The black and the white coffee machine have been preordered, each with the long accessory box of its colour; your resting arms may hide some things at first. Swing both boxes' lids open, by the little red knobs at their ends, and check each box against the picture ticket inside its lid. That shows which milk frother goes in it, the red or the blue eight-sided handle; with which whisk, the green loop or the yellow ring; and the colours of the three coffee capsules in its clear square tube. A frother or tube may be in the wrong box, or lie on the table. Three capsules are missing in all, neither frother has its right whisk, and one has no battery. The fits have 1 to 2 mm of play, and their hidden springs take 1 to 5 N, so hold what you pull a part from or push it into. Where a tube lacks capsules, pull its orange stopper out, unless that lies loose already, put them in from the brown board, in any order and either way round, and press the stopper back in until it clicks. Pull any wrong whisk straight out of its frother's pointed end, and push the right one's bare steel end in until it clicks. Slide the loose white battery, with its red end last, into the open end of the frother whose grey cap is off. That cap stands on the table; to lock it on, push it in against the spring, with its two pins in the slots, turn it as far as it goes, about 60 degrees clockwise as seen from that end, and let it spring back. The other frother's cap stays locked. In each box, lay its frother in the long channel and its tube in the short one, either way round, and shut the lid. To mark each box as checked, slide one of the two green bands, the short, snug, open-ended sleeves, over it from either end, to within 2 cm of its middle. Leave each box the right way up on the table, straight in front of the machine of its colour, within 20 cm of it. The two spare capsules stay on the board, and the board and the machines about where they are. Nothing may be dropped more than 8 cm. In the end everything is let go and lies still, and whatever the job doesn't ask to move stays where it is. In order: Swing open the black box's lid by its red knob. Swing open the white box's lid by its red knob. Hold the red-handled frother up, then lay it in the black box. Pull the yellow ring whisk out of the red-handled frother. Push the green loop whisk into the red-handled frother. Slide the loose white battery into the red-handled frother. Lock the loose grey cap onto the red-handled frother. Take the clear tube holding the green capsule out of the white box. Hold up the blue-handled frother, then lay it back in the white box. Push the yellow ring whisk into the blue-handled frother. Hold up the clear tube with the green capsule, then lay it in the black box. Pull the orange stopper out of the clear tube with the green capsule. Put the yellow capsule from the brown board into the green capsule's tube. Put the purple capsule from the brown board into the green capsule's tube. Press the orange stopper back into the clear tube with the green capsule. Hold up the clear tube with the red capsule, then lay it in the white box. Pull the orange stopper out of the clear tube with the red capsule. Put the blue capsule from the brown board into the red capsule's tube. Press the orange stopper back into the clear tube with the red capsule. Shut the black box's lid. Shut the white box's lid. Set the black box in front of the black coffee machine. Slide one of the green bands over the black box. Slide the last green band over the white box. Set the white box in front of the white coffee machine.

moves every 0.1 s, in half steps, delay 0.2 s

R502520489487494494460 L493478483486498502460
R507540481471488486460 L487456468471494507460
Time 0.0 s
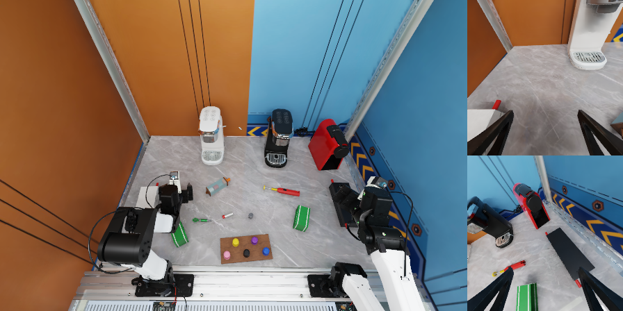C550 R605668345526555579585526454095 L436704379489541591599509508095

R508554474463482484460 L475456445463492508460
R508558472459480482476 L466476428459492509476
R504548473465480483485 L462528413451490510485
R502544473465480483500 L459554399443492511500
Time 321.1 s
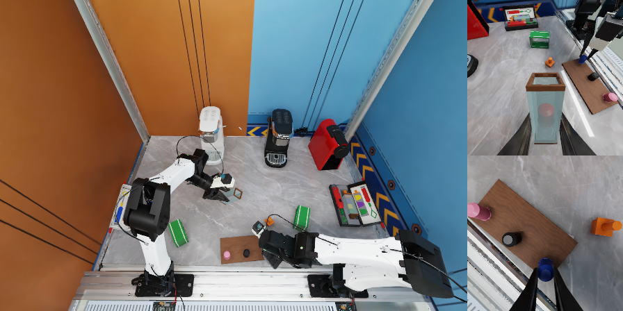C550 R526701310468590531572502570023 L495692353577560479474500403037

R489408571480504513490
R481426582475500518490
R469434582471496523490
R458434582472494529490
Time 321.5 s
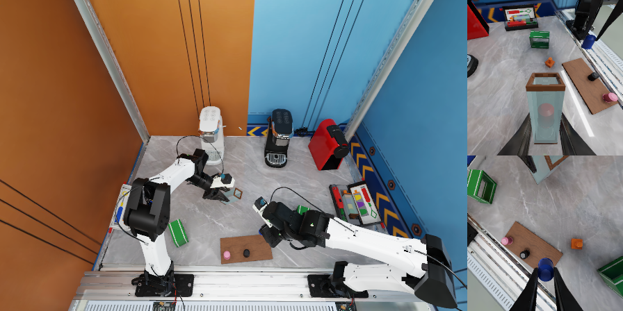C550 R523682326461587530578514561023 L495692353577560479474500403037

R450428581473492533490
R446424582473492535490
R447424584473494537490
R450462553478492528490
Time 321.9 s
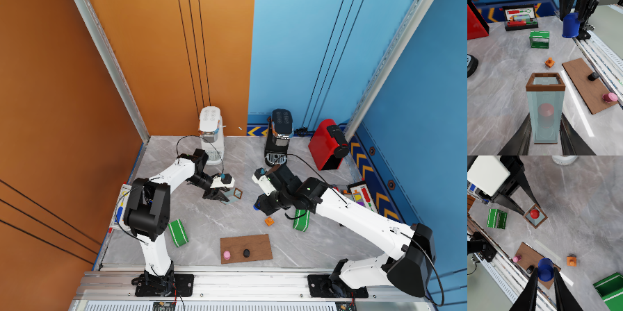C550 R517669345448582524577532555023 L495692353577560479474500403037

R455500519482490517490
R461526496485490508490
R463524496489492508490
R464516500493492509490
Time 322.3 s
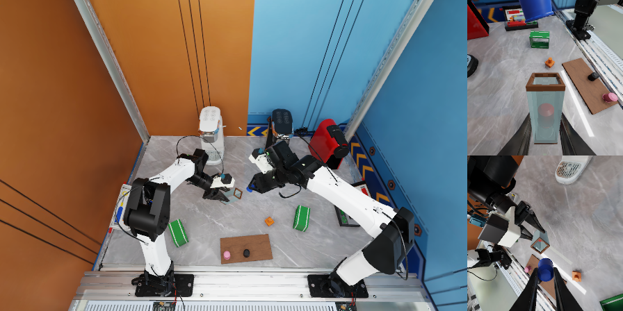C550 R513668351443580518575541553023 L495692353577560479474500403037

R468510501498494511490
R468510501497494509490
R470514501497494509490
R469520499497494507490
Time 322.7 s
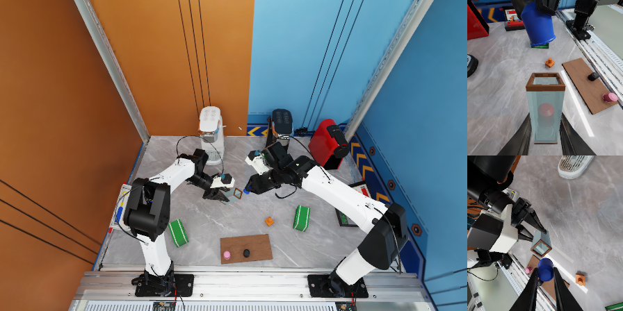C550 R511670352442579518574542553023 L495692353577560479474500403037

R473520498497496507490
R477516496495496505490
R483516495495496505490
R487518496494496503490
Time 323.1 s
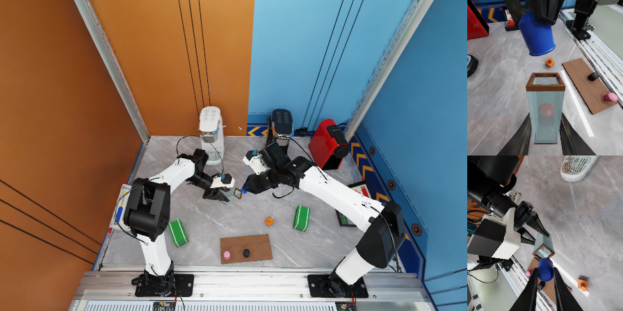C550 R509670353441579518573542554023 L495692353577560479474500403037

R487516496494496503490
R487516496494496503490
R489514494494496503490
R493510493
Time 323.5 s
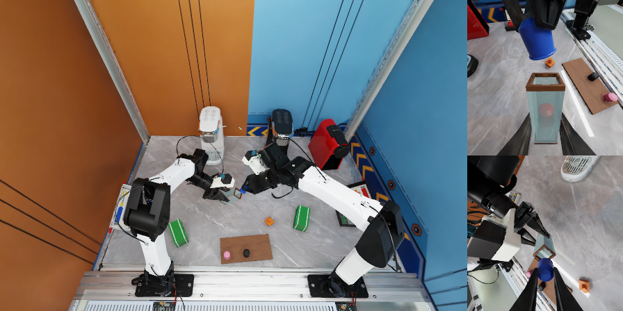C550 R508671353441579517573543553023 L495692353577560479474500403037

R497504494
hold
hold
hold
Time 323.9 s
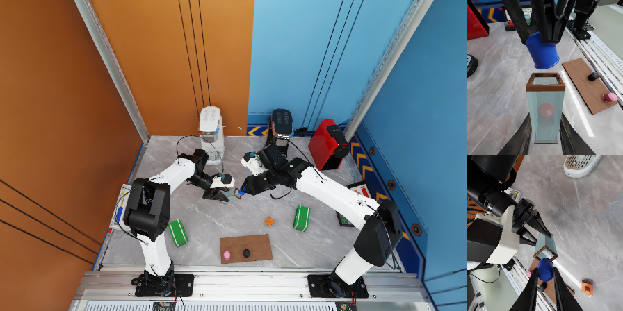C550 R507672352439578515571545554023 L495692353577560479474500403037

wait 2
R498506500500498498490
R494510501497498496490
R494512501
R492510501
R492504501498498498490
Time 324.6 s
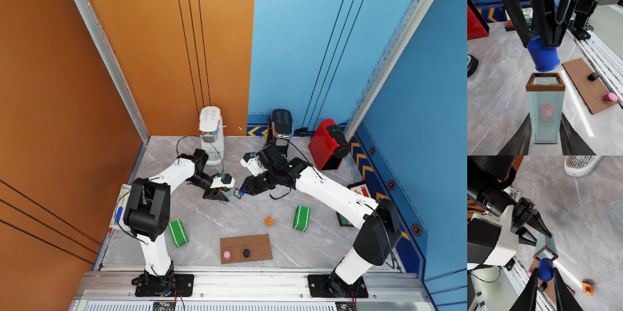C550 R506675352440579513572545553023 L495692353577560479474500403037

R490500502
R490502504
R490496504
R492492503
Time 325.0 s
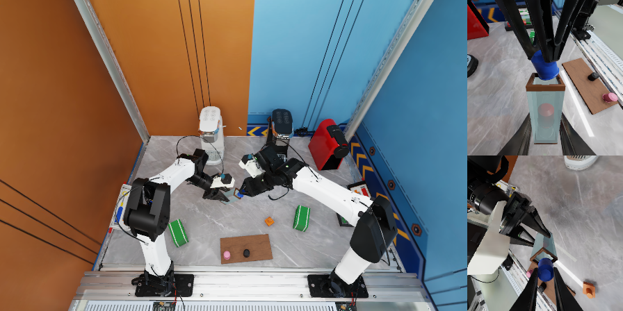C550 R506677352441580512572545553023 L495692353577560479474500403037

R492492503
R492492503
R492492503
R492492503
R494492503
R496492503
R501492504
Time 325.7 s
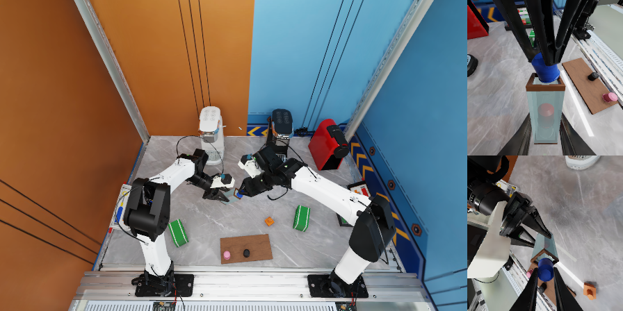C550 R505676352441580512571545553023 L495692353577560479474500403037

R500494502
hold
hold
hold
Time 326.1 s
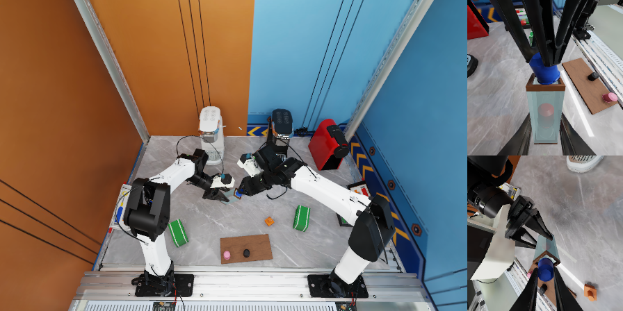C550 R505675352440579512571545554023 L495692353577560479474500403037

hold
R501500504
R497500507
R496502511502500502490
R496504511
R495506507509506507490
R495508505516510512490
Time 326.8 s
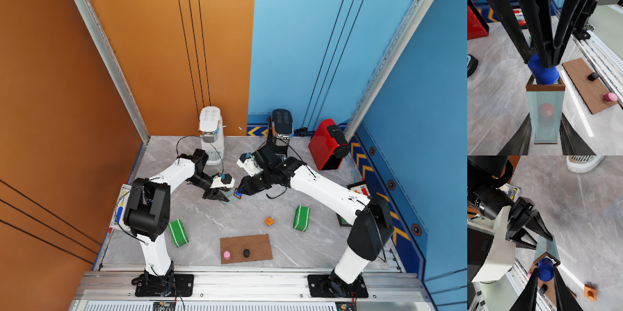C550 R504675353441579512571545554023 L495692353577560479474500403037

R496508503521512515490
R500496502523512517490
R502494502523514515490
R502496502520512513490
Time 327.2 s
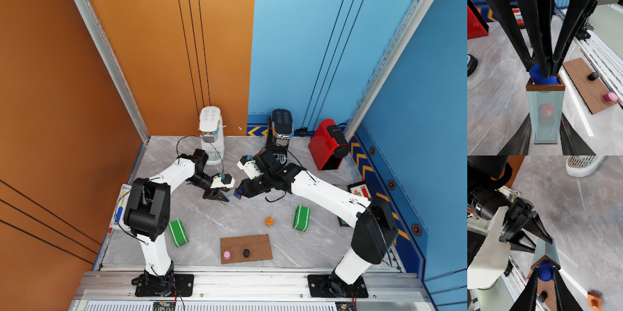C550 R504678353437575519571546554023 L495692353577560479474500403037

R502496502520514513490
R502496500520512513490
R502496500520512513490
R502496500518512513490
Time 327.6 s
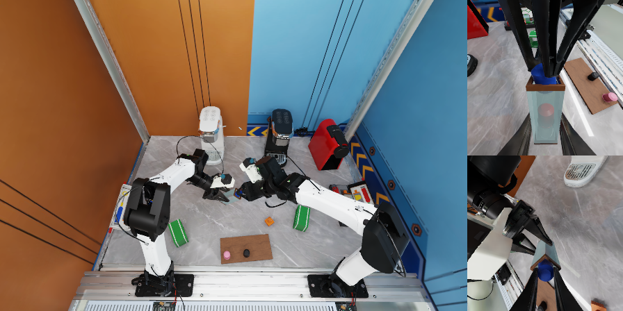C550 R503678352434569529571545554023 L495692353577560479474500403037

R500498500516512512490
R500500500516512512490
R498500500511508508490
R498502500509506507490
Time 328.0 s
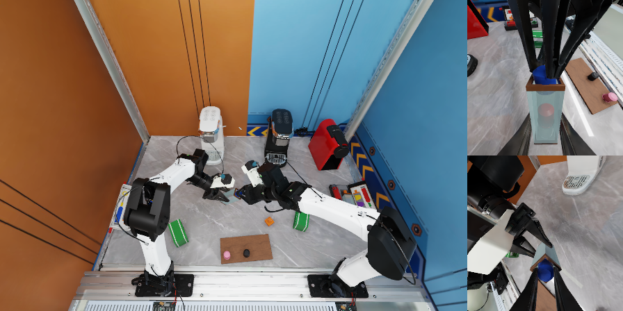C550 R503679352432564536571545554023 L495692353577560479474500403037

R500500500505504503490
hold
hold
hold
